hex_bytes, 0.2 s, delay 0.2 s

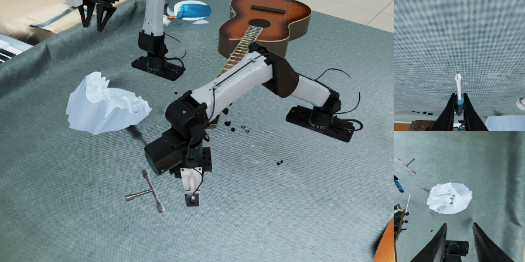R -285 433 944, -22 90 -38, -90 -3 43, 47. L -11 702 627, 0 96 28, -100 2 -6, 16. Camera 716, 1 66 75, 100 -1 0

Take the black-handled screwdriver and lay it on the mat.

8135378317388C866281D7BD83A7157107F4881FD0
